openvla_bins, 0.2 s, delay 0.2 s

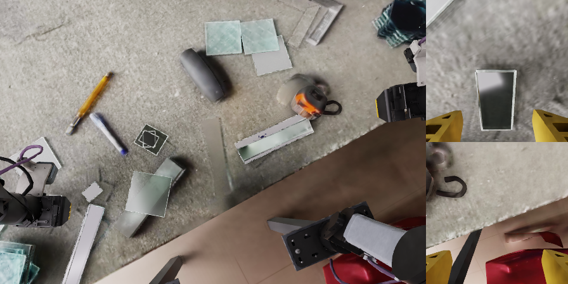R 375 -73 640, -3 0 100, 99 -13 3, 69. L -360 151 716, 2 23 97, 100 2 -2, 52. Camera 755, 0 -21 -98

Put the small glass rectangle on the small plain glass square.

128 128 128 128 128 128 192 129 130 132 127 128 128 149
